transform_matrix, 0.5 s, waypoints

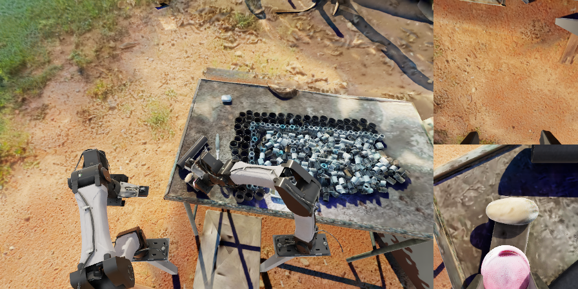R 250 84 50, 22 47 -85, 83 -54 -8, 37. L 159 349 172, 23 -3 -97, -97 5 -23, 51. Camera -159 25 955, 55 -2 -83, -3 -100 0
right matrix: 0.505 0.834 0.221 0.250 0.694 -0.545 0.471 0.084 0.513 -0.085 -0.854 0.050; gripper: 0.037
left matrix: -0.051 -0.973 0.226 0.159 -0.999 0.046 -0.028 0.349 0.017 -0.227 -0.974 0.172; gripper: 0.051

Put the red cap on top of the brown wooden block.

right matrix: 0.514 0.824 0.238 0.253 0.671 -0.559 0.488 0.091 0.535 -0.091 -0.840 0.035; gripper: 0.034
left matrix: -0.052 -0.973 0.226 0.159 -0.998 0.047 -0.029 0.349 0.018 -0.227 -0.974 0.172; gripper: 0.052
